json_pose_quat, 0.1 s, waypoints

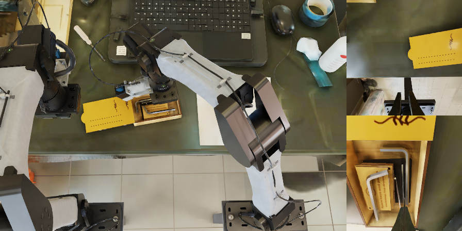R 316 27 21, 1 -1 -100, 98 20 1, 1. L 239 251 104, -1 0 -100, 1 -100 0, 12. Camera -7 23 823, 31 -3 -95, -2 -100 3
{"right": {"position": [0.316, 0.027, 0.021], "rotation": [0.007, 0.634, 0.774, -0.002], "gripper": 0.001}, "left": {"position": [0.239, 0.251, 0.104], "rotation": [0.002, 1.000, 0.003, -0.004], "gripper": 0.012}}

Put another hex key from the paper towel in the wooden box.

{"right": {"position": [0.316, 0.025, 0.012], "rotation": [0.003, 0.632, 0.775, -0.002], "gripper": 0.000}, "left": {"position": [0.240, 0.252, 0.104], "rotation": [0.000, 1.000, 0.002, -0.006], "gripper": 0.011}}
